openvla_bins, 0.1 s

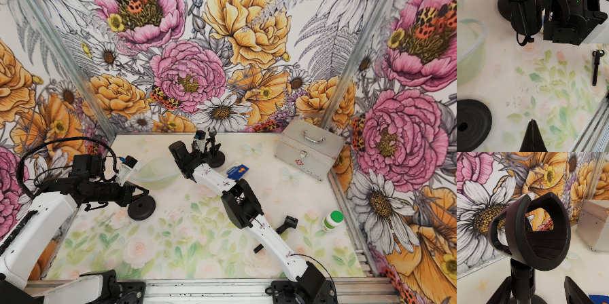R -67 -40 900, 62 -55 56, 78 45 -43, 57. L -287 139 676, 61 17 77, 76 14 -64, 0. Camera 797, 0 -65 -76

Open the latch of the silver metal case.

125 134 125 127 125 123 153 128 128 128 128 128 128 0
